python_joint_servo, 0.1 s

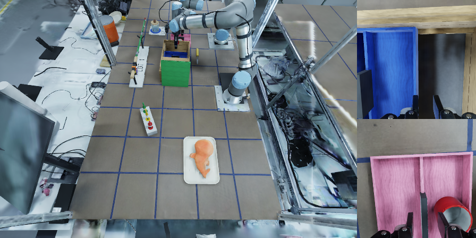R joints 74 -95 133 -130 -89 -194, 399 -345 94, 0 0 -100, 4 100 0, 32. L joints -126 -119 -85 -70 96 -34, 459 -95 126, 1 12 -99, -3 -99 -12, 22. Camera 455 1131 1014, -2 -48 -87, -100 -1 3
right.servo_j([1.295, -1.661, 2.325, -2.271, -1.559, -3.378])
right.gripper.move(0.032)
left.servo_j([-2.205, -2.078, -1.479, -1.215, 1.668, -0.592])
left.gripper.move(0.022)

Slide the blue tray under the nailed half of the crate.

left.servo_j([-2.225, -2.108, -1.449, -1.228, 1.682, -0.612])
